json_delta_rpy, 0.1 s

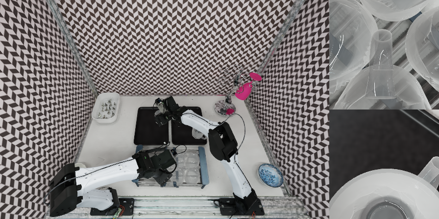R 483 75 87, 50 43 -75, 65 -76 0, 91. L 136 69 101, 23 -22 -95, -72 -70 0, 71. Camera -112 52 887, 63 0 -78, 0 -100 0

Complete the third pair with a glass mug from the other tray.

{"right": {"position": {"x": 1.5, "y": 1.6, "z": -1.8}}, "left": {"position": {"x": -0.4, "y": -0.5, "z": -2.6}, "rotation": {"roll": 0.3, "pitch": 0.3, "yaw": 0.0}, "grip": 0.33}}
